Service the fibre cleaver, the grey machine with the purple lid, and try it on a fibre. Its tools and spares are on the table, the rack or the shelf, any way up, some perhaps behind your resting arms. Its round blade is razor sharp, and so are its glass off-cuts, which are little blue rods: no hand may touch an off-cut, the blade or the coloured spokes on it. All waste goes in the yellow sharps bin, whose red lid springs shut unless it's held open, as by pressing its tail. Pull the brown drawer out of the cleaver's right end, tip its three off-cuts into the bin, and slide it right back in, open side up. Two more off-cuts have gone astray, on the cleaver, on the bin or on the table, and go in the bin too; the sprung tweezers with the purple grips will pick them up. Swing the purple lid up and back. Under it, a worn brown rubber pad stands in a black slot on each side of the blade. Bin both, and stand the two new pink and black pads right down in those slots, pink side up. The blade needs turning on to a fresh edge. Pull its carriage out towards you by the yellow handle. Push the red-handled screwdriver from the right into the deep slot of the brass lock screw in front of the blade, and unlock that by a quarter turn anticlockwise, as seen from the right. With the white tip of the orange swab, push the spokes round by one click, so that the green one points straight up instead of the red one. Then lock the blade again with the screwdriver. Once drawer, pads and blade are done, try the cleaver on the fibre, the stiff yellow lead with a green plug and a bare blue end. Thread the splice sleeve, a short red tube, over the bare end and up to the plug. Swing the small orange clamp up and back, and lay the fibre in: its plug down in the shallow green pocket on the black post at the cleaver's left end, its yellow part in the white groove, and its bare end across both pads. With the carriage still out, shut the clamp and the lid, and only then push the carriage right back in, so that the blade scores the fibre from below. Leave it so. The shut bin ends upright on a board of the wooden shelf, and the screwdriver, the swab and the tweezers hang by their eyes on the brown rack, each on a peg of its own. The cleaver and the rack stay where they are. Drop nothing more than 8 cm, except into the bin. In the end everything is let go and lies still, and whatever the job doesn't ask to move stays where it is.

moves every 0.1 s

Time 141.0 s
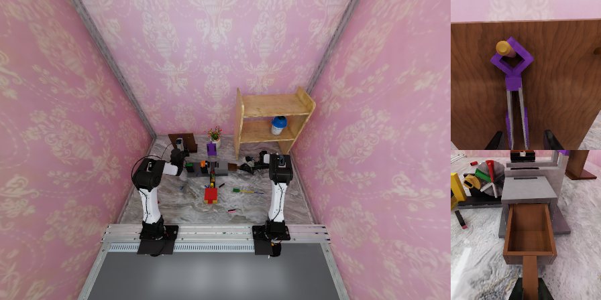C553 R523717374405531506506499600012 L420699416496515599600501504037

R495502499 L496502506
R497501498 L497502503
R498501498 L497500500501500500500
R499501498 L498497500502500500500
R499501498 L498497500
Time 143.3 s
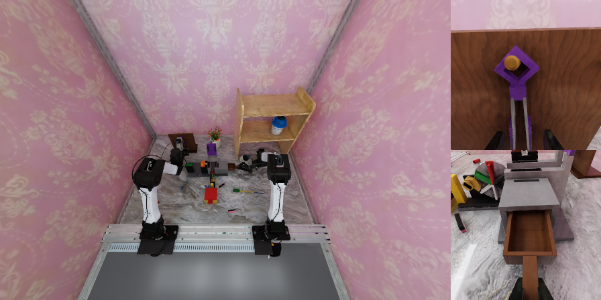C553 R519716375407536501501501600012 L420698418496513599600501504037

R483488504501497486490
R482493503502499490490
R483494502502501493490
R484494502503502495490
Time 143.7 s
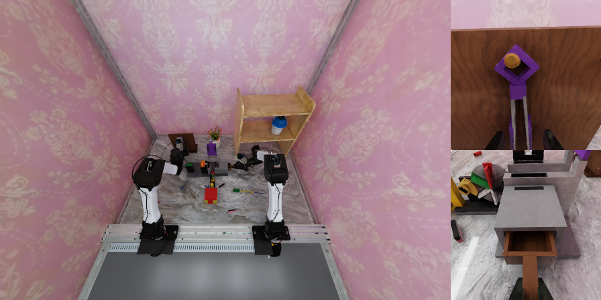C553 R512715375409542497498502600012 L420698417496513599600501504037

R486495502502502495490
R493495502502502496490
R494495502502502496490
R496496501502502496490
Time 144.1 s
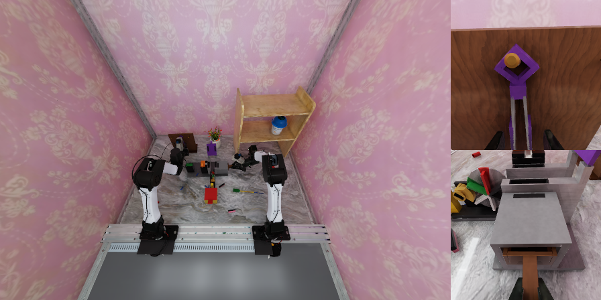C553 R509715375409542497498502600012 L420698417496513599600501504037

R497496501503501496490
R496496500503501496490
R495496499502501496490
R497496499502501496490
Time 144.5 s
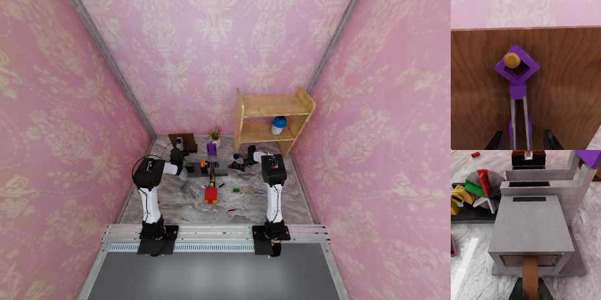C553 R507715375410542498498501600012 L420698417496513599600501504037

R498496499502501496490
R499496500502501496490
R498498500502500497490
R497499501501499498490
R497499501
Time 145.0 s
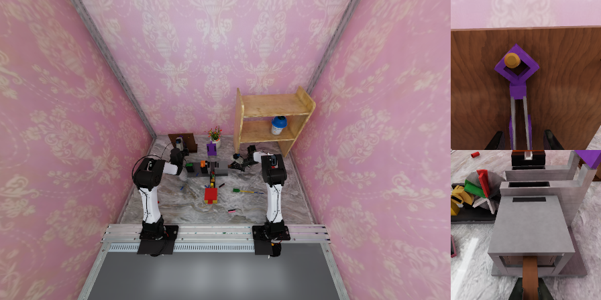C553 R507715375410543498498502600012 L420698417496513599600501504037

R497499501
R498499501
R498499501
R497499501
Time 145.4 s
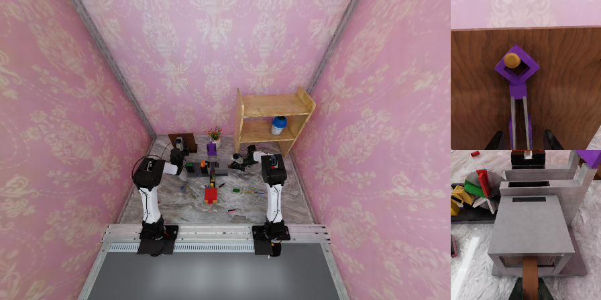C553 R507714375410544497498502600012 L420698417496513599600501504037

R498500501
R498500501
R498500501
R498500501
R498500501
R498500501
R498500501
R498500501
R498500501 L500500500500500500470
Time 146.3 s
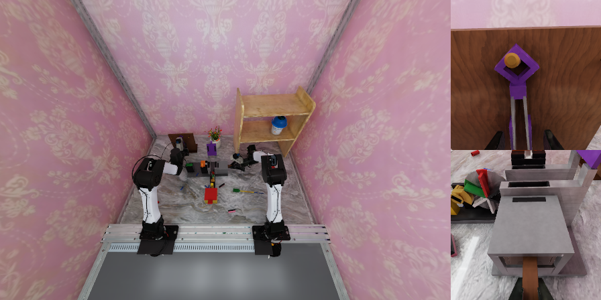C553 R507714375410544497498502600012 L419698417496513599600501504029

L500500500500500499470
L500500500500500500486
L500500500500500500495
L500500500500500500495
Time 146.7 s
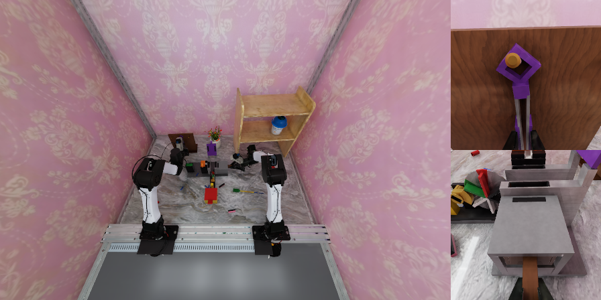C553 R507714375410544497498502600012 L419698417496513599600501504013

L500500500500500500495
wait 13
R498500501501500500519 L503496493500498498490
R498500501501500500519 L506491486500497497490
R510490499502500500516 L506493481497497497490
R531479503503504500500 L504495479493497497490
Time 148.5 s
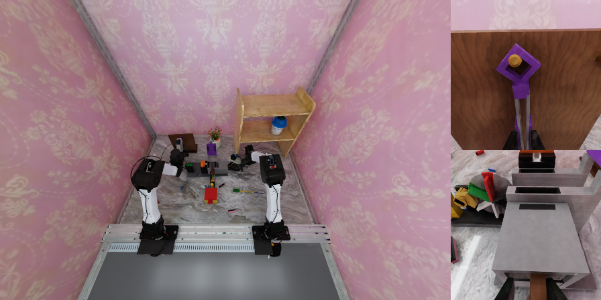C553 R504714373411544494494501600029 L420697414494514599600500506013

R537475503503504500500 L503498483492498498490
R537469491502506500500 L503499482491498499490
R533466478500507500500 L502498479490499499490
R526470475500506500500 L502499480491499499490
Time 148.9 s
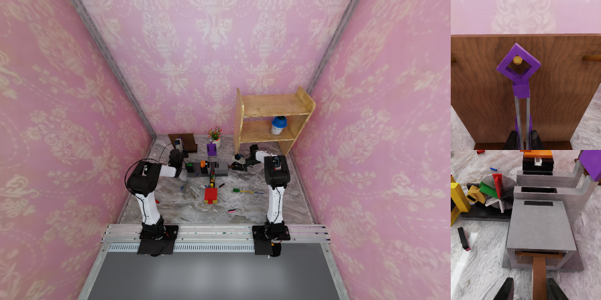C553 R510709371411546498496497600030 L420695409494519598600500506013

R513471469496513498500 L504496473491500499490
R503472468493521495500 L506493467491501500490
R499472472495526493505 L500495461489506504490
R495470482498528493505 L494491462489512507490
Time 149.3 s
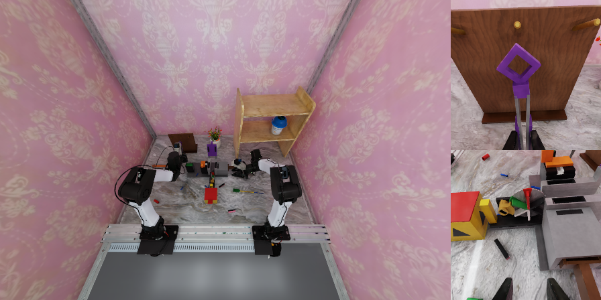C553 R508702355414551505508504600033 L420697398496531595600503503013

R496473490499529493507 L487493468488516510490
R498478491497531493500 L482499472486518511490
R498478491497531493505 L482503474486519512490
R497477491498531493500 L486506474485520512490
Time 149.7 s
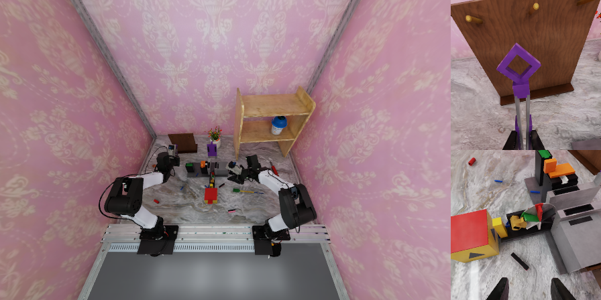C553 R502695346421558520527505596040 L411696390504543590599512490013

R499477493498533492505 L487506474485521512490
R502479494497535492500 L487504474486521512490
R506484493496537491506 L487503473486521512490
R510489490496539491500 L488499473486522512490
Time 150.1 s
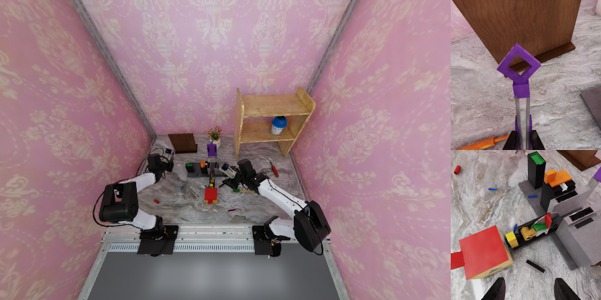C553 R495688337432565534547503588046 L403702382511560579594519472013

R515500485497539493506 L489497473486523512490
R519508483500540496500 L488498472486524512490
R523509495501534499500 L495496479490519509490
R525514496502532501500 L496498478490519508490
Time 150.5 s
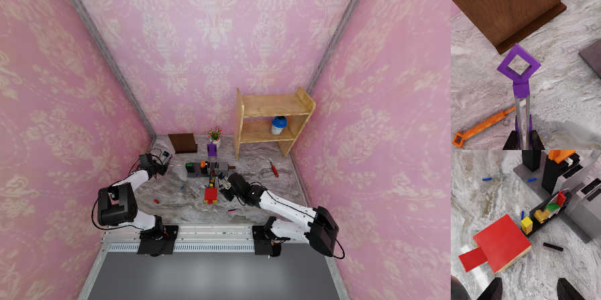C553 R494691326446571545565501576051 L398705374517573567585523454013

R523513497504532503500 L495498477489519508490
R518509495506527504500 L493495481491516507490
R515507493507527506506 L490497480490516508490
R515506494508530507506 L491503476488517508490
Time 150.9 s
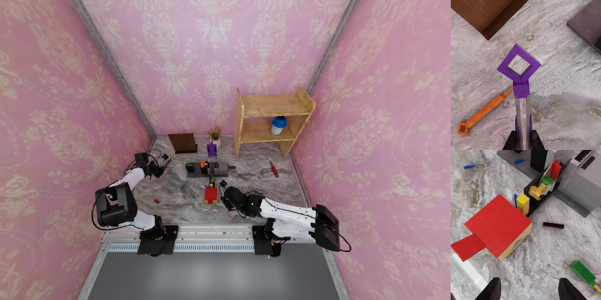C553 R496697317456572554576498565055 L393706369518580557576525440013

R514505496508527507500 L493503479489515506490
R515507495508529508500 L491504477488515507490
R518511494507531507500 L489504475487517508490
R518511495507528505500 L489502479489514507490
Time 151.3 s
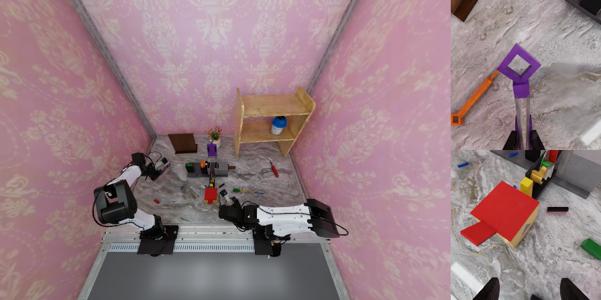C553 R496702308463569562584498554056 L389709362519588544565523428013

R519513493507529506507 L487503476487514508490
R520512493508531507507 L486504474486515509490
R516508494508527507500 L488502477488514508490
R514505493508527508500 L485503475487514508490
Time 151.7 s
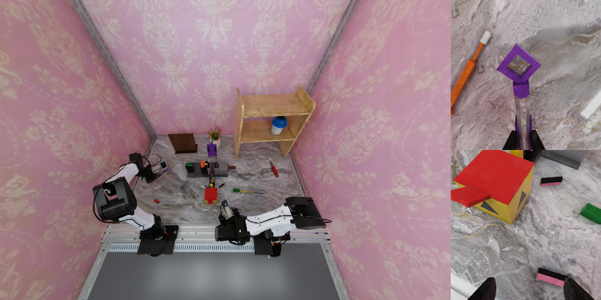C553 R499710299476568569592494539062 L384711357515593532554519418013

R513504492509529510500 L484504472485516509490
R512503495509524509500 L487502476487513507490
R518507510508520508500 L485504473485514509490
R523508526508516508500 L483504469484516510490
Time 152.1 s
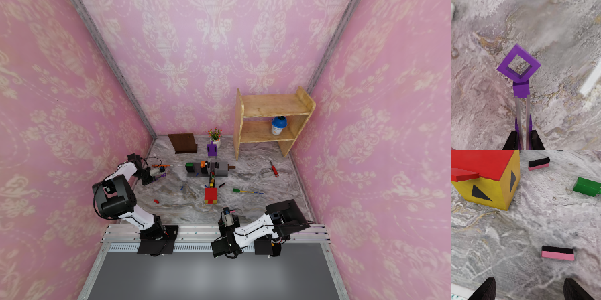C553 R500715293484566573597497523062 L379714351510598519541514410013

R519505526507511505500 L480508468483516510490
R513501523507508503500 L481509469483515510490
R505495518507506504500 L484508473485514508490
R504494517507506503500 L491508481489510505490
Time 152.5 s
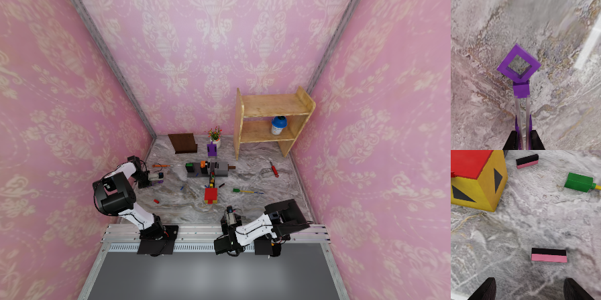C553 R502717295486565574598499520062 L373718344501600506528505404013

R506494517507506502500 L495508486493506502490
R507494517507506502500 L499509490495503501490
R506494514506504502500 L501509491496502500490
R504495509504502501500 L502508492496501499490
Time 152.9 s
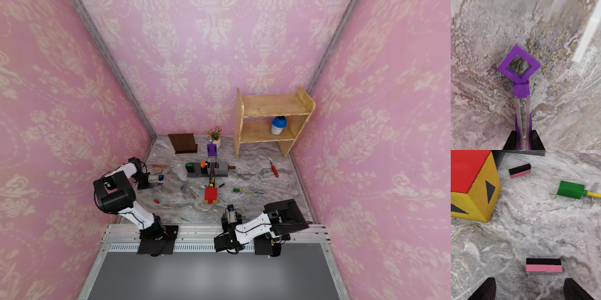C553 R504716298488562578599499516062 L372721343499600502524503403013

R502496505 L502508494497501499490
R500497502 L502508494
R499498500 L503508494
L503505494
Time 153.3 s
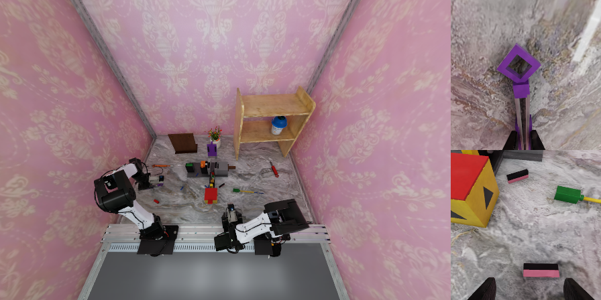C553 R504715299488560579599500515062 L372723343499600502524503403013

L503505494
L503505493497500499490
L503505493497500499490
L503505493497500499490
L503505493497500499490
L503505493497500499490
L503505494
L503505494497500499490
L503505494
L503505494
L503505494
L503505494
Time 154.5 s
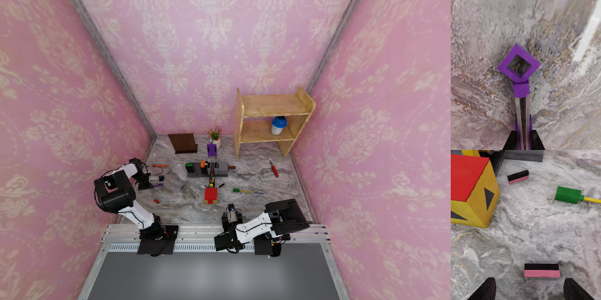C553 R504715299488560579599500515062 L372723343499600502524503403013

R501508503500500501500 L503505494497500499537
R502515507500499502500 L503504494497500499537
R505519510 L503488493497500499525
R503518510 L502468496
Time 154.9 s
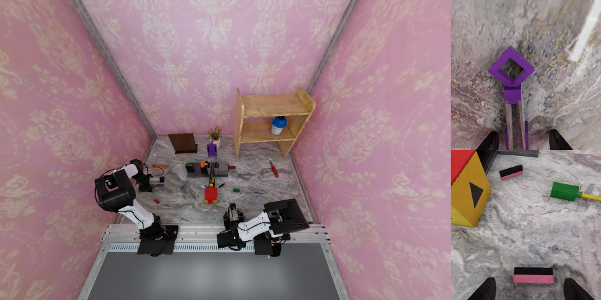C553 R507719302488560579599500515062 L372725341500600499524500403048

R499514507 L501458497500499500500
R498514506500500501500 L501448503504494502500
R500515506500501499500 L504445504505490504500
R500512504 L505462500504483505500
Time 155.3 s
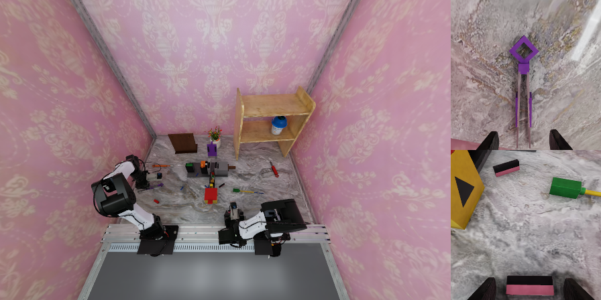C553 R507723304488560579599501514062 L371713343497600503529504404048

R500508502 L503479498504478506500
R499504500 L503492495503476505500
R500504500 L502496494503475506500
R501504500 L500494498505474507500
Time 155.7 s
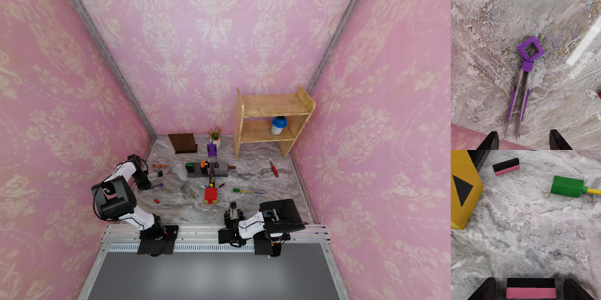C553 R507724304488560579599502514062 L372713341491600502547506412048

R502504500 L498491502507474508500
R502503500 L498489503509473508500
R501502500 L497488503509472509500
L498487503510471509500
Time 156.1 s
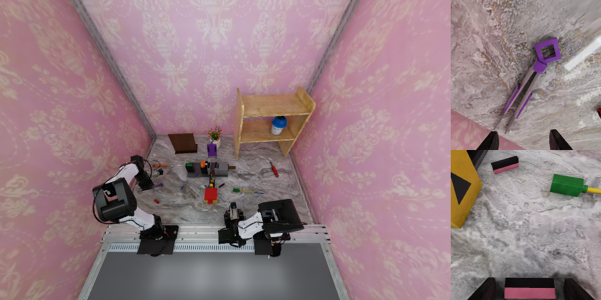C553 R507724304489560579599500514062 L372713340483599503566514426048

L498487505511471509500
L497487504511471508500
L497487504512471508500
L497487504512470508500
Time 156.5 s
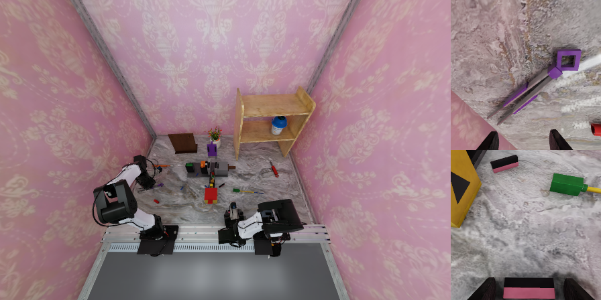C553 R507725304489560579599500514062 L373713340476597504581522446048

L497487504513470509500
L497486504513470509500
L496486503514470509500
L496486503514470509500
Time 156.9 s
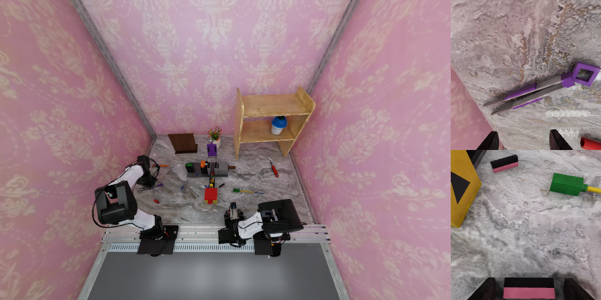C553 R507725304489560579599500514062 L373712340468595504590531471048

L496486503514471509500
L496486504515471509500
L496486503515471509500
L496486503515471509500
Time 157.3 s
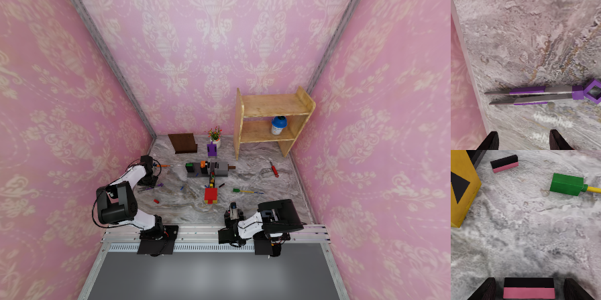C553 R507725304489560579599500514062 L373712340461592503592539498048

L496486503515471509500
L496486503516471509500
L496487502515471509500
L496488501515471509500
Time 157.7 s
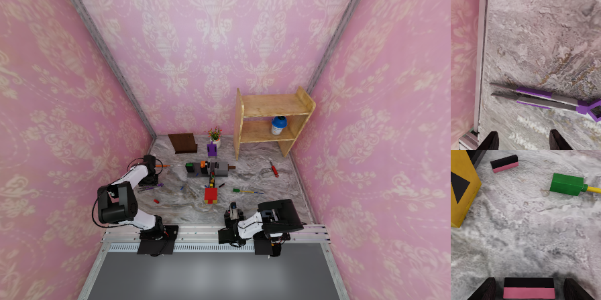C553 R507725304489560579599500514062 L373710341454589503586543526048

L495489501515471509500
L495489501515471509500
L495489501514471510500
L496488501514472510500
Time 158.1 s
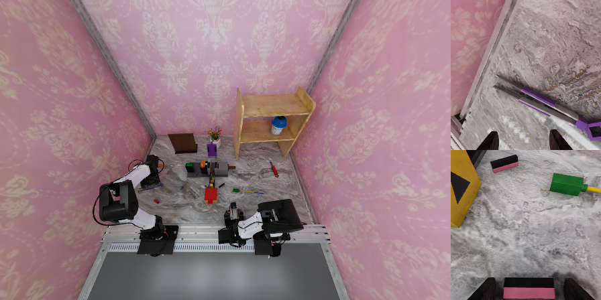C553 R507725304489560579599500514062 L373711341448586501574544551048

L496487502515472511500
L495485503516472511500
L494484503516472511500
L494484502516473512500
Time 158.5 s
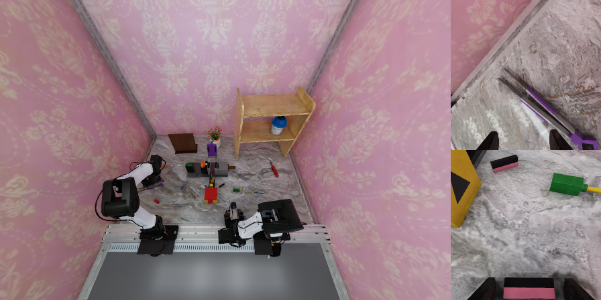C553 R507725304489560579599500514062 L373711341443582497555541573048

L495484501516473512500
L496484501516474512500
L495484501516474512500
L495484500516474513500
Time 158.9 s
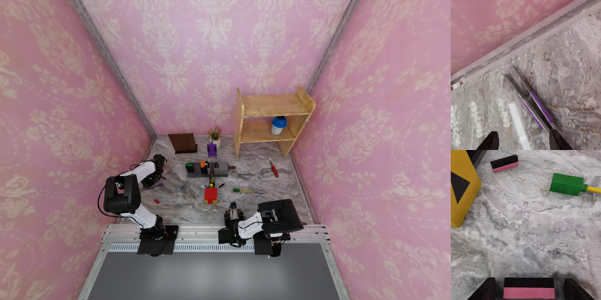C553 R507725304489560579599500514062 L373710341438578493532533589048

L495484499515474513500
L496484499515475514500
L496483499515475514500
L496483498516476515500
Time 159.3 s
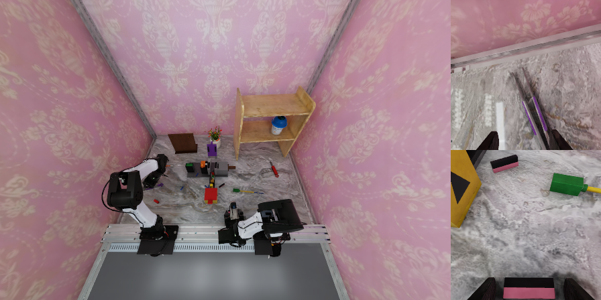C553 R507725304489560579599500514062 L373709342434574488507522597048

L495483498516476515500
L495485497516477515500
L495487498516477515500
L494492498511484513500
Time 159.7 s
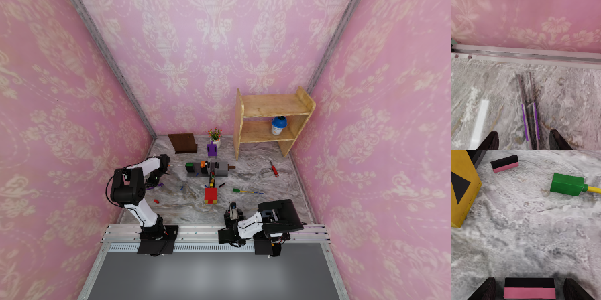C553 R507725304489560579599500514062 L372710342430569483484507598048

L493495498507490510500
L493496498503495507500
L493497499502497506500
L494499498500499505500
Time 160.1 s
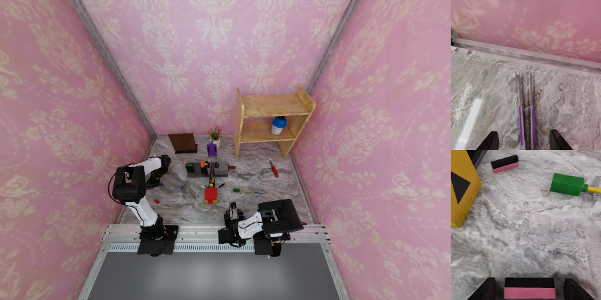C553 R507725304489560579599500514062 L372711342428567483477501597048

L494501497500499505500
L493501497499499505500
L493499498499499505500
L493496498499499504500
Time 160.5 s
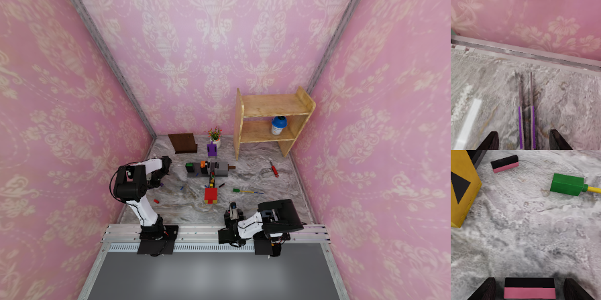C553 R507725304489560579599500514062 L371714342428567482477501597048

L493494497499499504500
L494492497499500504500
L495492496499500504500
L495492496499500504500
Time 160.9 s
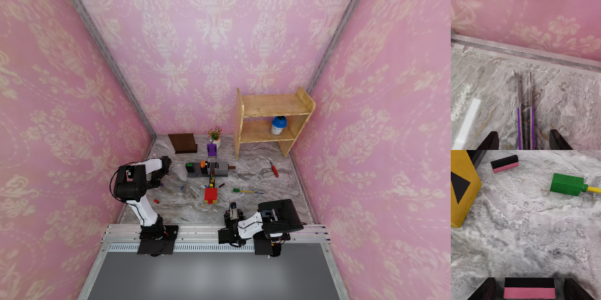C553 R507725304489560579599500514062 L371714342428567482477500597048

L495491497498500504500
L496491497499500503500
L497493497
L498494498
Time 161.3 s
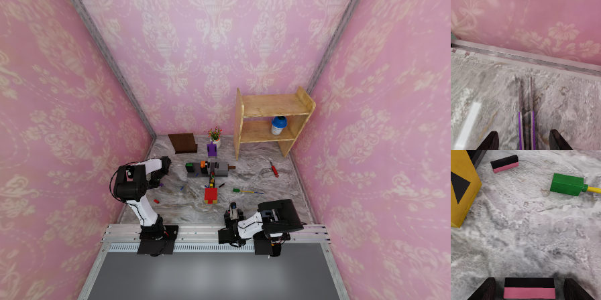C553 R507725304489560579599500514062 L370713342426565482477501597048

L499495499
L500496500
L500497501
L500497501
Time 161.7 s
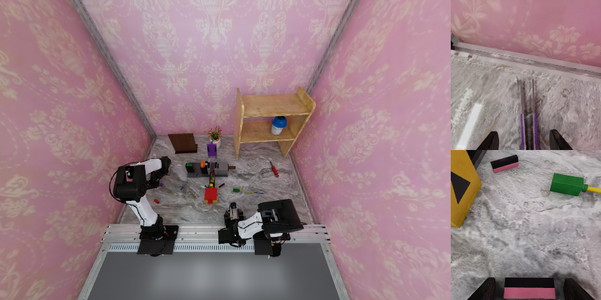C553 R507725304489560579599500514062 L370712341426564481477501597048

L500498502
hold
hold
hold
hold
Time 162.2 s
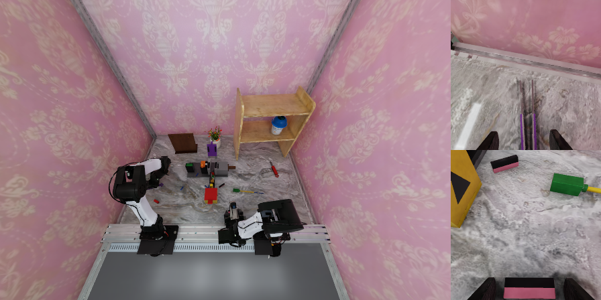C553 R507725304489560579599500514062 L370712341426564482477501597048

hold
hold
hold
hold
R500500500500500500476 L498509502501500500494
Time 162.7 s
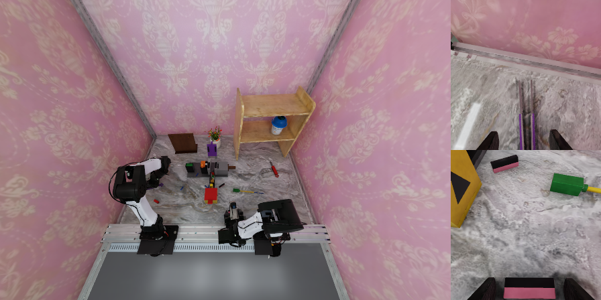C553 R507725304489560579599500514058 L370712341426564482477500597047

R500500500500500500476 L496517505502500500494
R500500500500500500486 L495523505501500500493
R500500500500500500495 L495528502
R500500500500500500495 L496528499
